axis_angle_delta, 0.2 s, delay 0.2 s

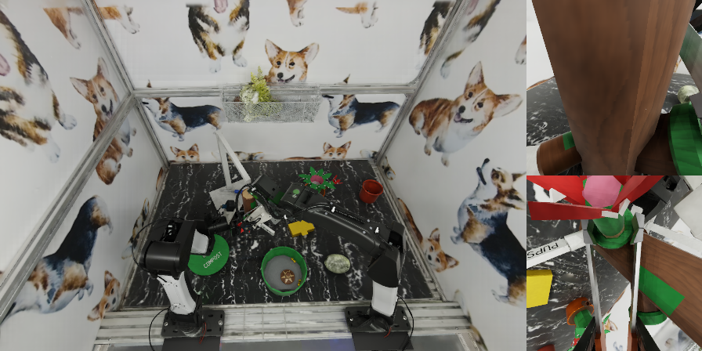R 314 54 235, 58 20 -79, 57 59 57, 30. L 333 116 134, 34 -94 -7, -94 -34 2, 50. Camera -129 70 893, 66 -1 -75, -2 -100 -1

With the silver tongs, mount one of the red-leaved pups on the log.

right position: -0.3 0.1 0.3; rotation: 0.44 0.40 0.81 1.2; gripper: 3.0
left position: 0.3 0.2 0.0; rotation: 0.32 -0.66 0.68 1.3; gripper: 3.9
